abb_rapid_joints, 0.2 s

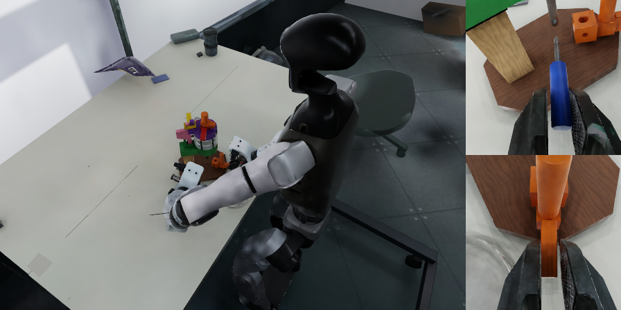R joints -5 -15 49 -21 38 36 -52, 224 -5 32, 74 18 -64, 23 -97 0, 10. L joints -58 53 -115 38 -64 -54 -26, 279 99 55, 31 -83 -47, -95 -22 -23, 12. Camera -109 506 825, 34 -54 -77, -84 -53 0
T_ROB_R: MoveAbsJ [-5.2,-15.5,48.9,-20.8,37.7,35.9,-51.6], vmax, fine, tool0;
T_ROB_R: g_MoveTo 9.9;
T_ROB_L: MoveAbsJ [-57.7,53.2,-114.7,38.4,-63.8,-53.6,-25.7], vmax, fine, tool0;
T_ROB_L: g_MoveTo 12.2;

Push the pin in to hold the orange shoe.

T_ROB_R: MoveAbsJ [-6.5,-14.6,48.5,-18.5,37.7,35.4,-50.7], vmax, fine, tool0;
T_ROB_R: g_MoveTo 0.0;
T_ROB_L: g_MoveTo 0.0;
